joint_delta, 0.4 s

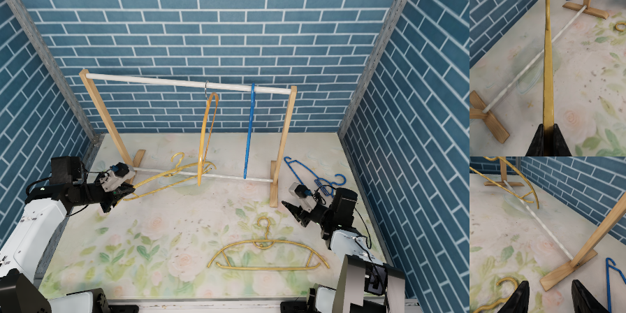R joints -16 71 24 13 -57 -44, 312 -254 148, 68 66 -31, 73 -64 24, 42. L joints 10 72 57 -41 42 57, 316 245 203, 52 -59 -61, -82 -55 -17, 10. Camera -135 -65 881, 65 -1 -76, -1 -100 1

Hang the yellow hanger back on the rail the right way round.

R515532593211391251499 L502503447420592730490
